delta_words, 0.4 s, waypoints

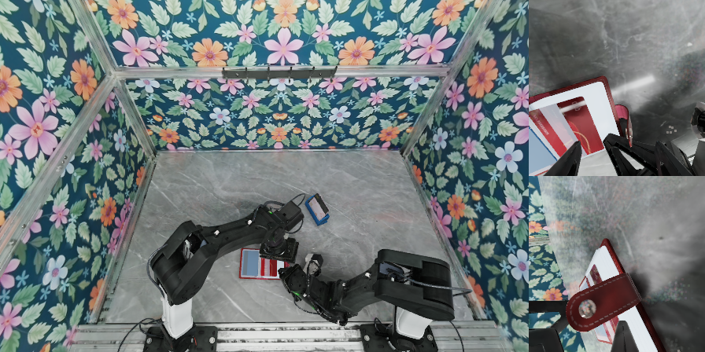R 49 886 302, -52 58 62, 40 81 -42, 0. L 52 847 334, 22 98 -2, 94 -22 -26, 67. Camera 907, -1 78 62, 100 1 0

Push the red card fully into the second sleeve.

R right 12 down 17 near 8 tipnear 2 ccw 1 tipright 4 L left 35 down 28 near 1 tipnear 1 ccw 13 tipleft 13 open 29
